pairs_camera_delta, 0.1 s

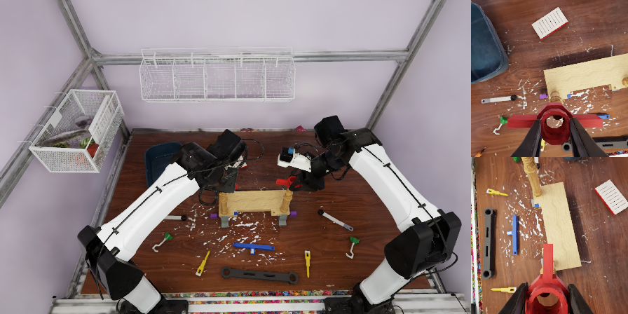R 175 76 776, -56 48 67, 16 -74 66, 38. L -43 71 748, 6 20 98, 99 14 -9, 30. Camera 886, 0 -63 -78

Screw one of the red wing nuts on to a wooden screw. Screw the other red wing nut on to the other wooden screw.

R: position x=-5 y=-2 z=-10 rotation rx=+2.4 ry=-2.4 rz=+0.3 grip=-14 | L: position x=+3 y=+1 z=-4 rotation rx=+3.6 ry=+1.2 rz=-1.7 grip=-13
